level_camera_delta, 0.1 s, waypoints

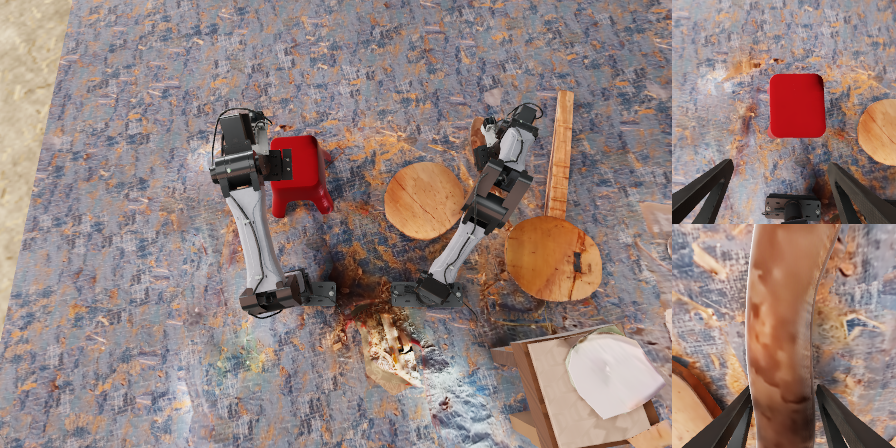R 393 1083 513, -1 99 16, 99 -1 12, 61. L -220 799 394, -1 88 48, 100 1 0, 92. Camera 1122, -7 96 29, 100 7 0

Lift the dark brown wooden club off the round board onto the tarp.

R506494515509501499459 L500500500
